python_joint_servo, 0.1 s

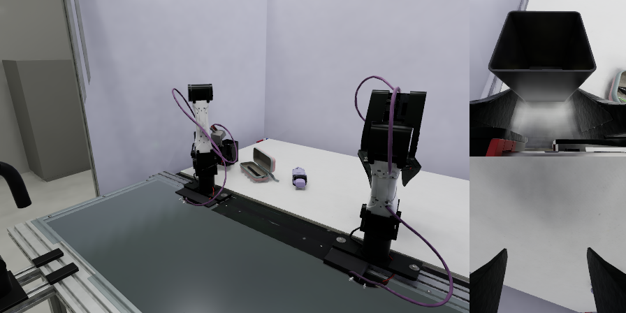R joints 8 59 49 -53 -9 -33, 214 -263 134, 40 21 -89, -66 74 -13, 93. L joints 50 110 10 81 47 14, 281 465 18, 98 4 -22, 4 -100 1, 93. Camera -708 -440 511, 72 61 -34, 65 -76 0
right.servo_j([0.148, 1.037, 0.849, -0.928, -0.165, -0.567])
right.gripper.move(0.093)
left.servo_j([0.878, 1.919, 0.174, 1.412, 0.820, 0.245])
left.gripper.move(0.093)

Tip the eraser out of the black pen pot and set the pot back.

left.servo_j([0.869, 1.922, 0.186, 1.430, 0.814, 0.221])
left.gripper.move(0.092)
